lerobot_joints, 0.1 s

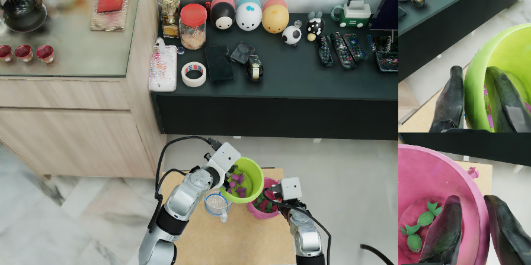R joints -39 -27 -6 3 22 59 3, 384 -205 276, 77 7 -64, 10 -100 1, 19. L joints -90 16 -20 27 -37 71 -8, 418 -50 430, 56 -54 -62, -74 -67 -8, 18. Camera 59 32 1295, 46 -1 -89, -5 -100 -2
{"right_j1.pos": -38.7, "right_j2.pos": -26.9, "right_j3.pos": -6.4, "right_j4.pos": 2.6, "right_j5.pos": 21.9, "right_j6.pos": 59.4, "right_j7.pos": 2.9, "right_grip.pos": 27, "left_j1.pos": -89.8, "left_j2.pos": 15.9, "left_j3.pos": -19.6, "left_j4.pos": 27.1, "left_j5.pos": -36.5, "left_j6.pos": 70.9, "left_j7.pos": -8.3, "left_grip.pos": 26}

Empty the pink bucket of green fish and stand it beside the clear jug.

{"right_j1.pos": -38.9, "right_j2.pos": -27.3, "right_j3.pos": -6.7, "right_j4.pos": 2.3, "right_j5.pos": 22.2, "right_j6.pos": 59.1, "right_j7.pos": 3.6, "right_grip.pos": 0, "left_j1.pos": -89.8, "left_j2.pos": 15.9, "left_j3.pos": -19.6, "left_j4.pos": 27.1, "left_j5.pos": -36.5, "left_j6.pos": 70.9, "left_j7.pos": -8.3, "left_grip.pos": 0}
